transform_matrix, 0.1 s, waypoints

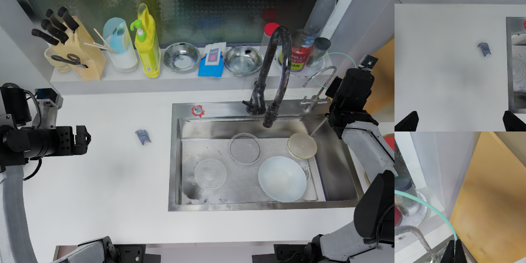R 500 -454 237, 77 -54 -34, -57 -82 1, 3. L 268 357 312, 49 0 -87, 2 -100 1, 95. Camera 0 21 861, 46 2 -89, 0 -100 -2
right matrix: 0.287 -0.569 0.771 0.500 -0.182 -0.822 -0.539 -0.454 0.940 0.015 -0.340 0.237; gripper: 0.003
left matrix: 0.874 0.024 0.485 0.268 0.026 -1.000 0.003 0.357 0.485 0.011 -0.874 0.312; gripper: 0.095

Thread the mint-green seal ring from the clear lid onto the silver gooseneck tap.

right matrix: 0.305 -0.571 0.762 0.504 -0.192 -0.821 -0.538 -0.459 0.933 0.017 -0.360 0.229; gripper: 0.000
left matrix: 0.874 0.024 0.486 0.268 0.026 -1.000 0.003 0.357 0.485 0.011 -0.874 0.312
